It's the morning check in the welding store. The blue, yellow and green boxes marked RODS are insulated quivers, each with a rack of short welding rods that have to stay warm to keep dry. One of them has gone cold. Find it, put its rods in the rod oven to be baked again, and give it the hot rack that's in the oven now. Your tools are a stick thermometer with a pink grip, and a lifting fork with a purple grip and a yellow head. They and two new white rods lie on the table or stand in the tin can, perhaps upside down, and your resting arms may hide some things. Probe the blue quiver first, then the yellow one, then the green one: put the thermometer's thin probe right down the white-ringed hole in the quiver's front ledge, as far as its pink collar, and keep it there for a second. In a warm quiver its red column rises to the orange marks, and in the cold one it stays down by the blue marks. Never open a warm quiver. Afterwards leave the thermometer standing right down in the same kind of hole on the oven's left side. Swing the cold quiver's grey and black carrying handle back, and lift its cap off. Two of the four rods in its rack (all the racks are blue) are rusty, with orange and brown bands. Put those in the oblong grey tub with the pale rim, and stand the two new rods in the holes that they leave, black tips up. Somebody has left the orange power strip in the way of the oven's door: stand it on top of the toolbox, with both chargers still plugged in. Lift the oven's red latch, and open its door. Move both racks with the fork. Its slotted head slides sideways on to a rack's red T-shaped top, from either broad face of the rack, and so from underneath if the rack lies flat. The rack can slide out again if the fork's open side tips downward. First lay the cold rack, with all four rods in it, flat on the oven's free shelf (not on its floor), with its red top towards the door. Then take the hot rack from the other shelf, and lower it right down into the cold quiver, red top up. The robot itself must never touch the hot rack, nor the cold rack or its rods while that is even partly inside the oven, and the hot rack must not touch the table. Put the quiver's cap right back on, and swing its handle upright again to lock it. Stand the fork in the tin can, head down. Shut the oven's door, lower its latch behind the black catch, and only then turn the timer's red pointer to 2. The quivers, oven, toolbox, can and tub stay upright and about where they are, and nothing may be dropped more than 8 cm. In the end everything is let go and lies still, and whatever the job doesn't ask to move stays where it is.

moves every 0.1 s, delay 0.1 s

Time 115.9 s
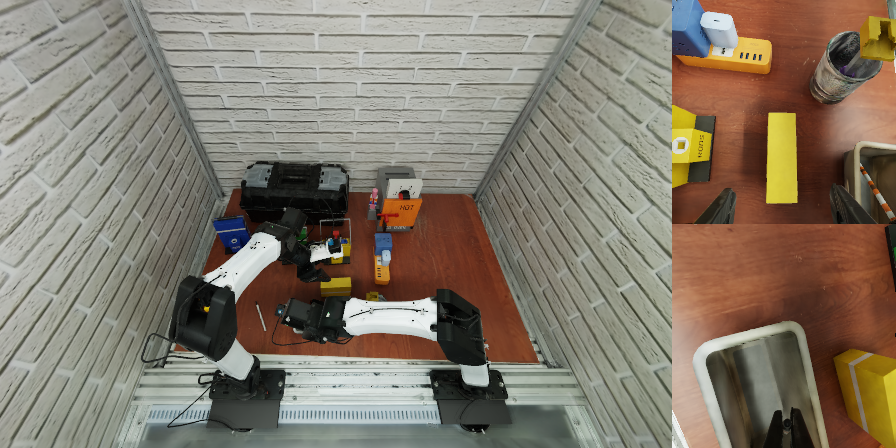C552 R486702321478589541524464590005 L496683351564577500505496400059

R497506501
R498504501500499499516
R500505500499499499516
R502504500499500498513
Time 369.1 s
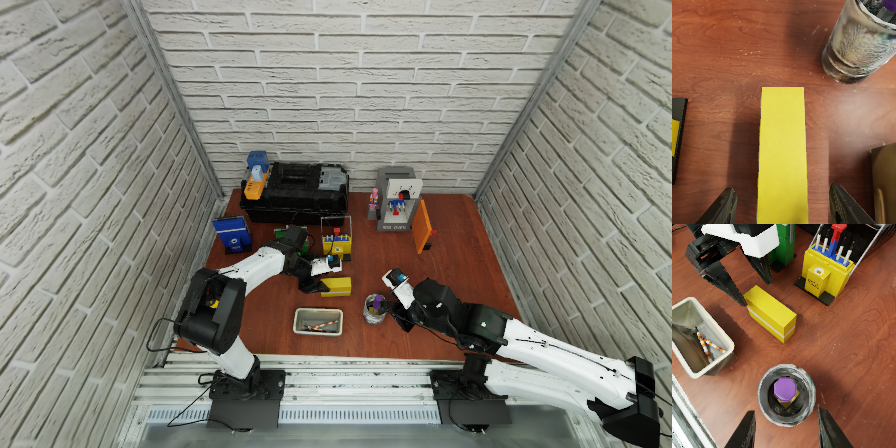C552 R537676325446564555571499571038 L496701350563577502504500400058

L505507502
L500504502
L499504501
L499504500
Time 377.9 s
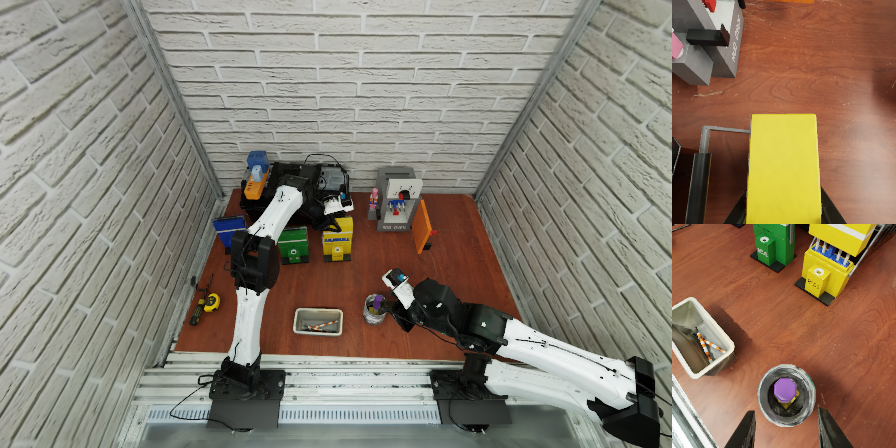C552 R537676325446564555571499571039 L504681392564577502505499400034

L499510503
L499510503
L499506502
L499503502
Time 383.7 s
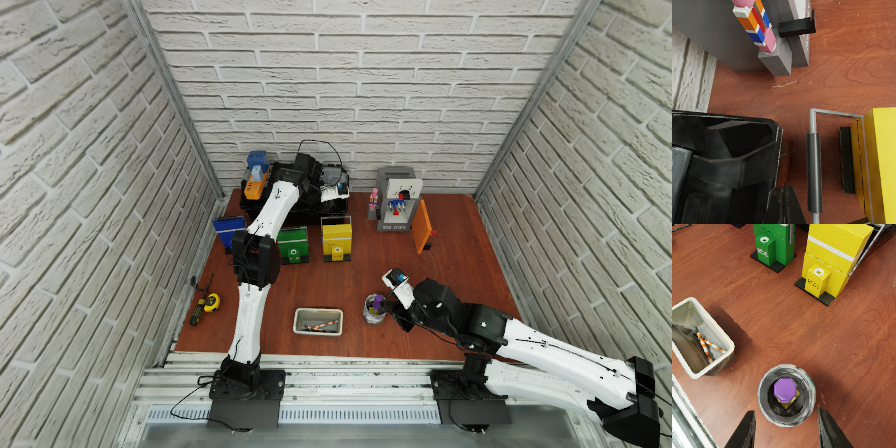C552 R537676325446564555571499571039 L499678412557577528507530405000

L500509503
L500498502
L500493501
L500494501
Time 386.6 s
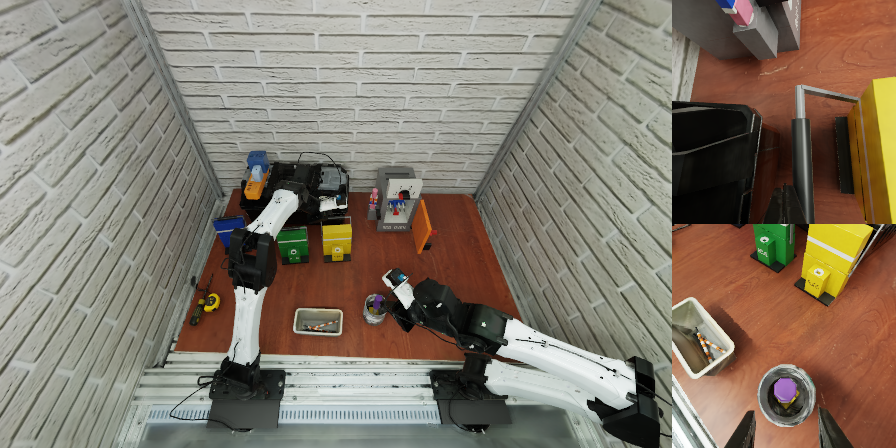C552 R537676325446564555571499571039 L498686409556577529505531405000

L504494477
L506496475497499500500
L507497476
L506498479
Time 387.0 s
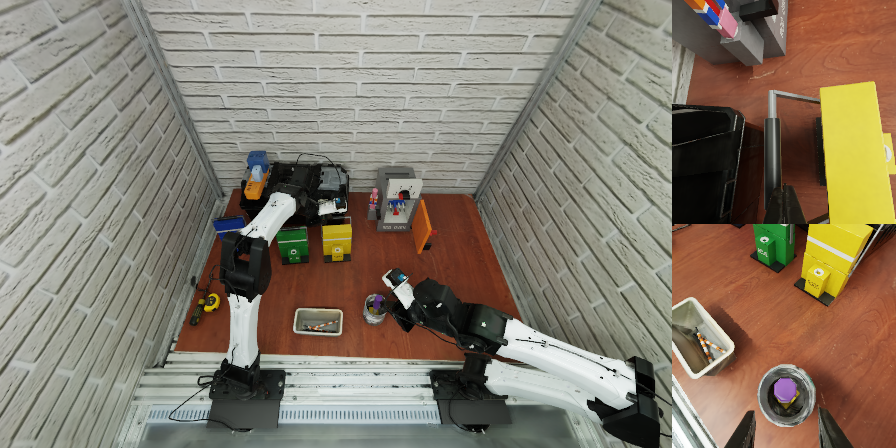C552 R537676325446564555571499571039 L498683401557578528505530405000

L505498485
L504500489
L503502495
L503504498
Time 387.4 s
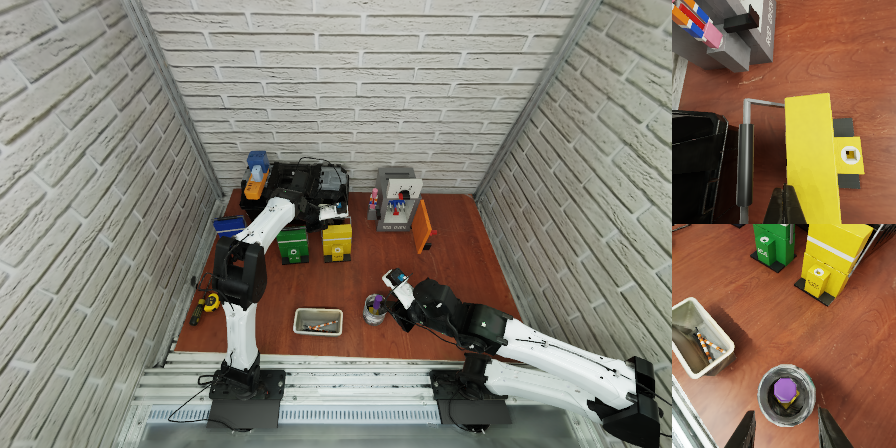C552 R537676325446564555571499571039 L498681396557577527505530405000

L503504501
L502504501
L502494502
L502485503
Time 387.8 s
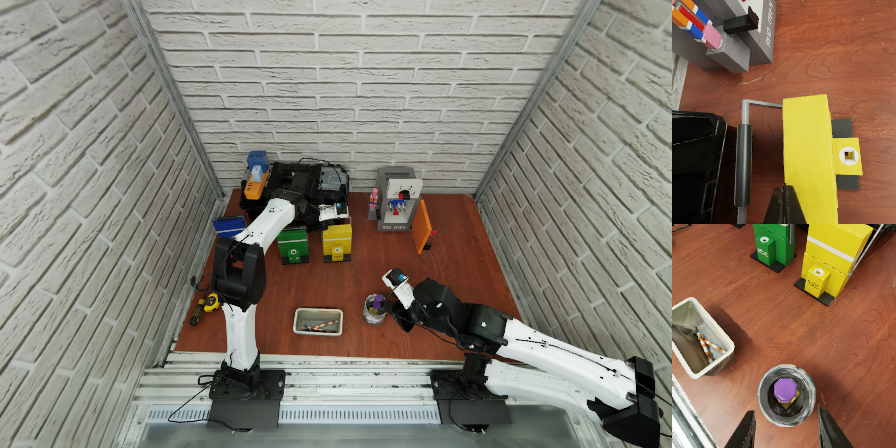C552 R537676325446564555571499571039 L499681395558577528505530405000

L502475505
L501471506
L500486502496499502500
L499505498493499503500
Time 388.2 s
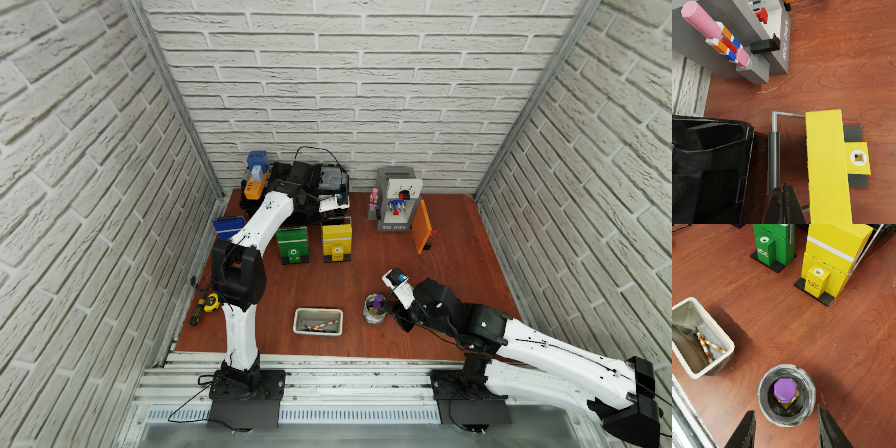C552 R537676325446564555571499571039 L499670398558574532506536407000

L499519496491499503500
L499523497492499503500
L500521500493499503500
L500518501494499502500
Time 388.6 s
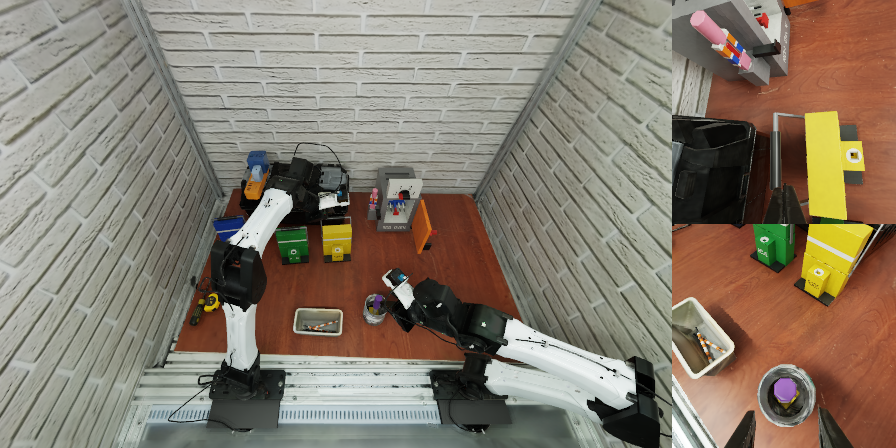C552 R537676325446564555571499571039 L499669397558576530506533406000

L500511501496500501500
hold
L501494501
L501494502
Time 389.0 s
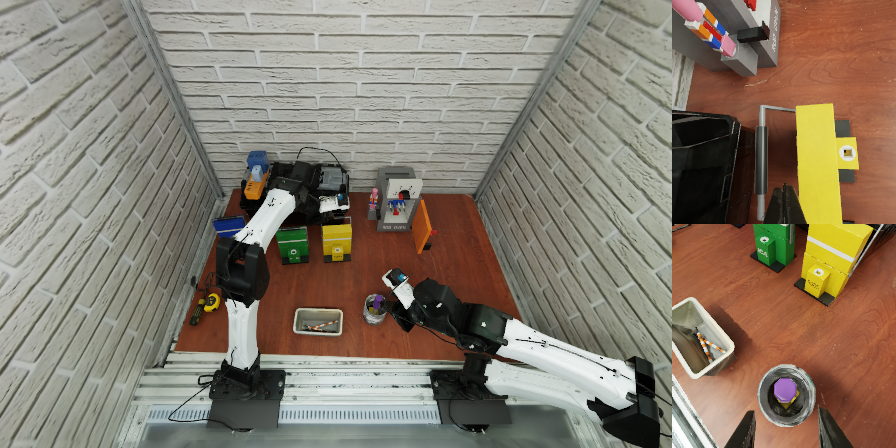C552 R537676325446564555571499571039 L499674397556578526506528404000

L501496501
L501498500
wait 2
R491502512501503500500 L504504510500501497500
R482504524502507501500 L507509520499501494500
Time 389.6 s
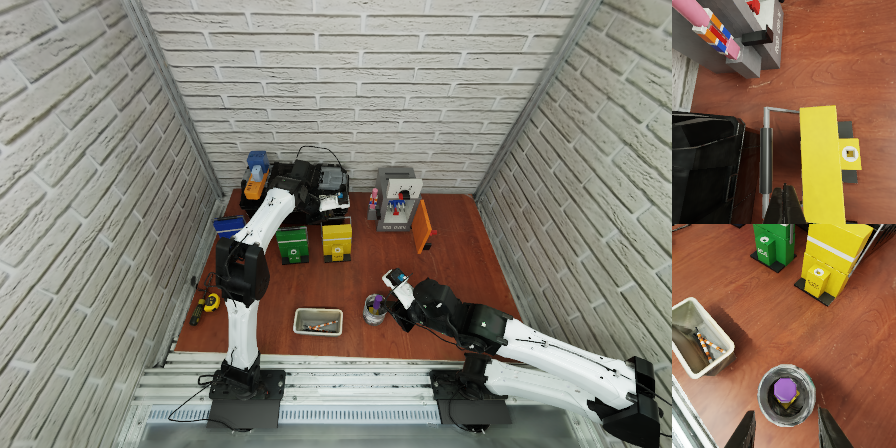C552 R537676325446564555571499571039 L499673397556578527506529404000

R475504533503509502500 L509514528498502491500
R472501539504512503508 L510520530497503490500
R471492543506514506508 L508520531497502489500
R470484545508515509505 L508516531497502488500
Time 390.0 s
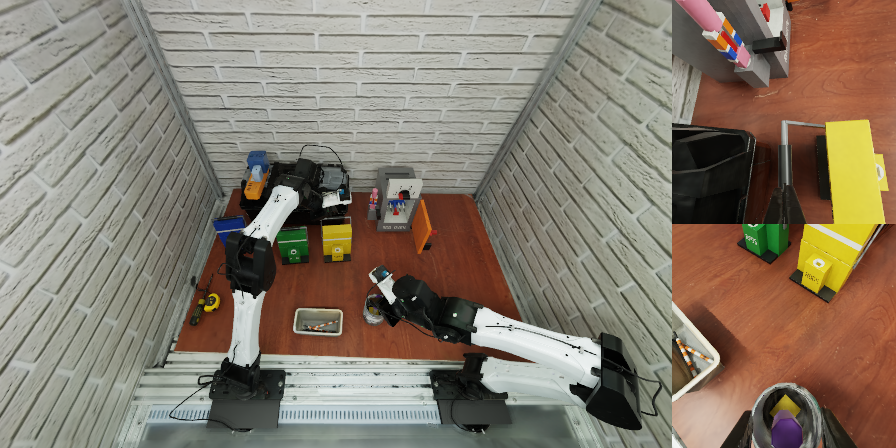C552 R530683332452568556574496567044 L502677405562575524506527404000

R471488546508515508505 L507508520498502490500
R473493546508516507505 L505503510499502493500
R475496545508516507500 L502500500499501496500
R476499544508517507505 L501499500499501497500
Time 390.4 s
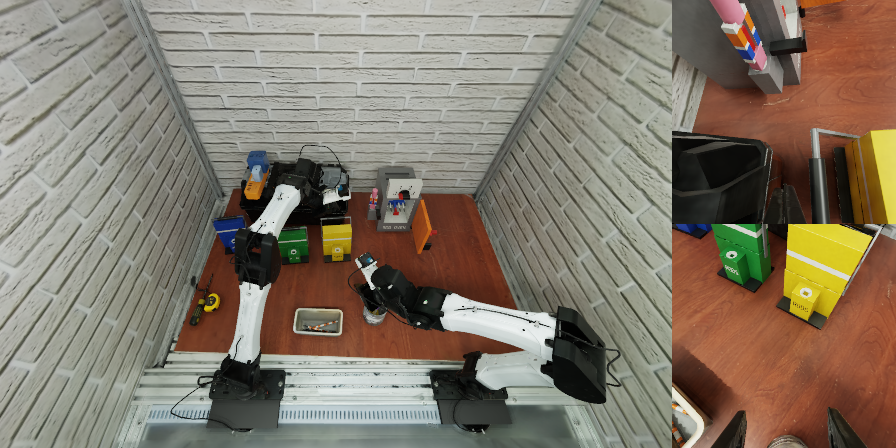C552 R520685345459563566583495556050 L504681411567571523506525403000

R477501544508518507505
R478502544508518507500
R480506543508519507505
R482509543508520507505 L499501501
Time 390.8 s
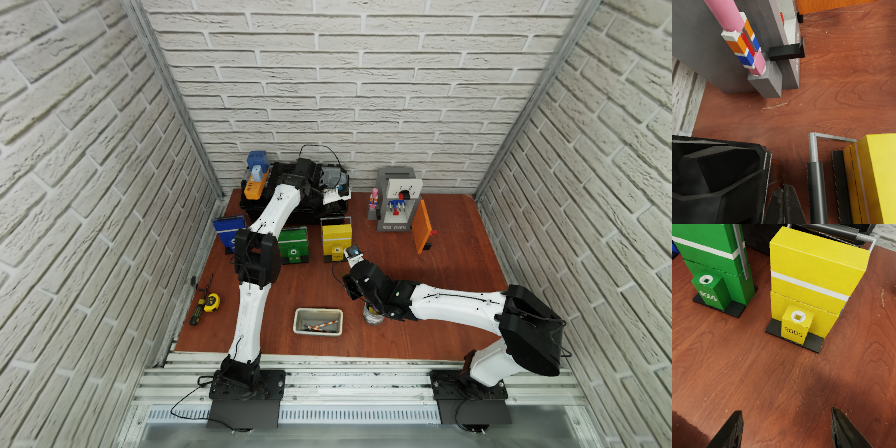C552 R512690356467559574590495544057 L504680411569569522506525403000

R484512541508520506500 L498502501
R487516539508521506500 L499502501
R491517535508520506500 L500502501
R494516531508519505500 L500502501
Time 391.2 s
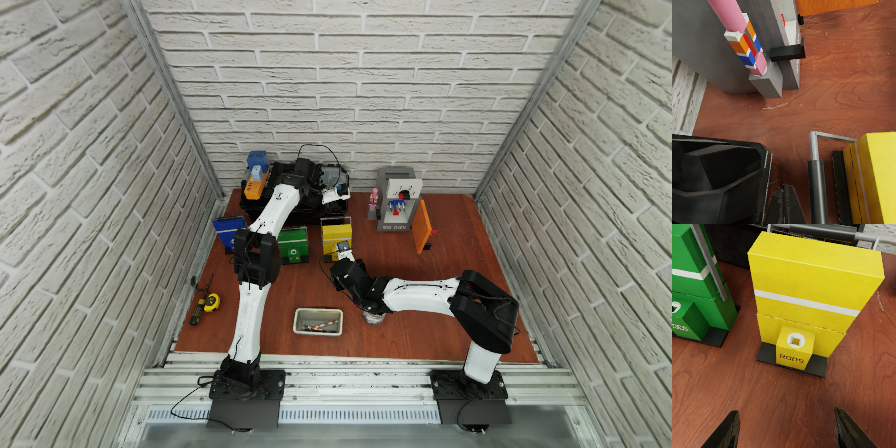C552 R506698366478554581596496529059 L504680411569569522506525403000

R497512525507516505500
R498508523506513504505
R499505521505510504505
R500505519504509503500
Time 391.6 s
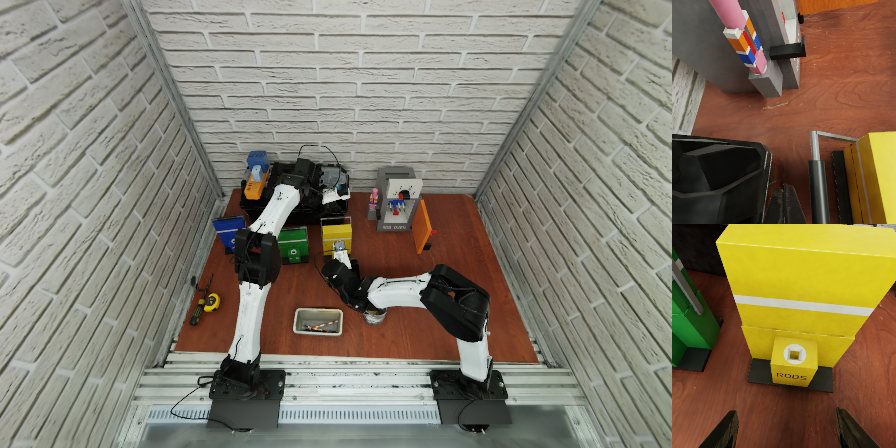C552 R504703371485551585598497519062 L504680411569569522506524403000

R502506517503508502500
R502506514503507501500
R502507513502506501500
R502507513502506501500
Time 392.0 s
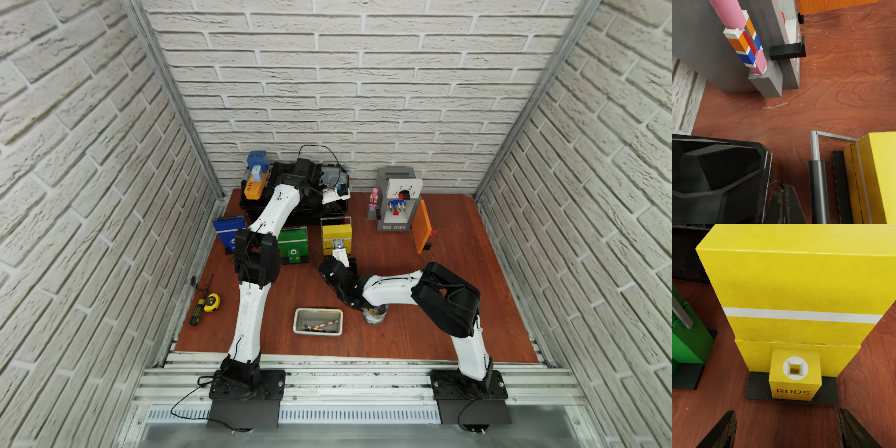C552 R503705374488549586599499515063 L504680411569569522506524403000

R502507513502506500500
R503506512502505500500
R503504509502505500500
R504503507502504500500
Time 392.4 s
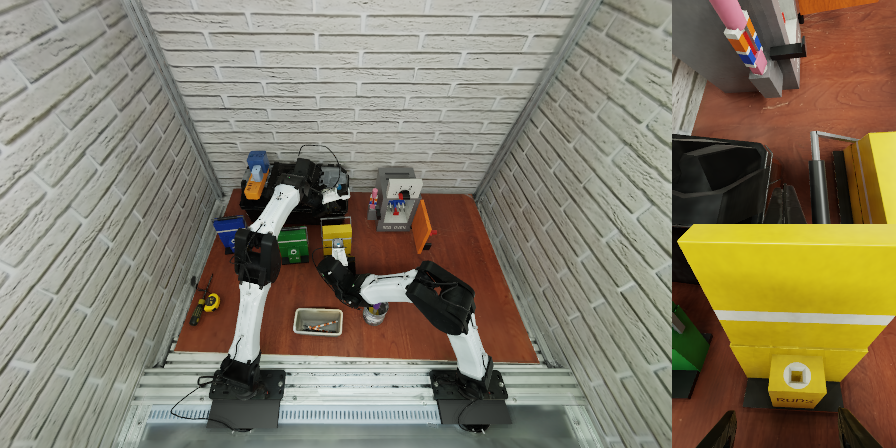C552 R503707376489548587599499513063 L504680411569569522506524403000

R503502506502504500500
R503502506502504500500
R503503506501504499500
R503503505501503499500
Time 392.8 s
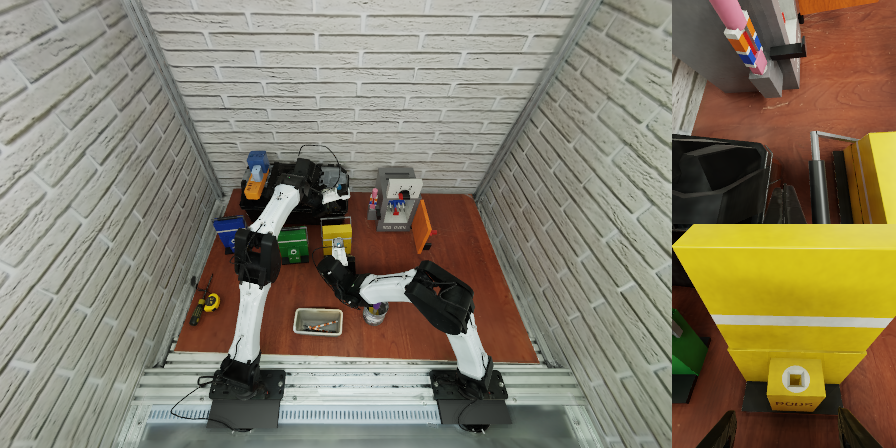C552 R503707377490547588599499512063 L504680411569569522506524403000

R503501503
R503500501
hold
hold
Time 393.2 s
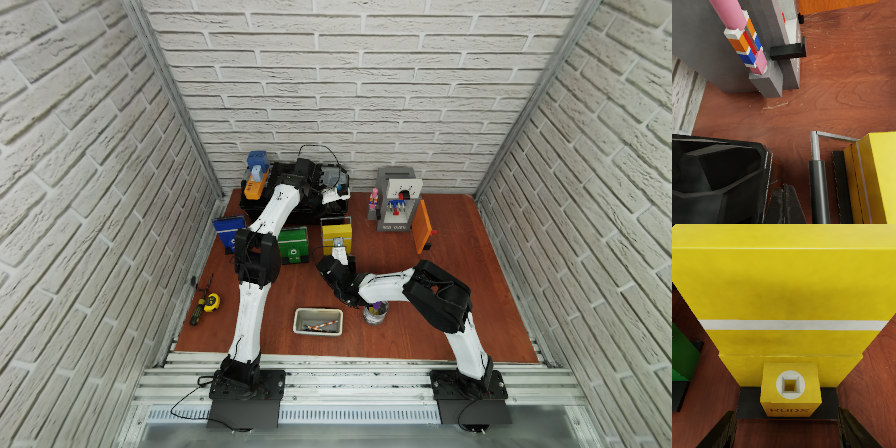C552 R504707378492546588600498509063 L504680411569569522506524403000

hold
R501503504 L500506500500500500505
R501504508 L499511501
R501504508 L499516501
R499502505 L498520501
R496500501 L498521502
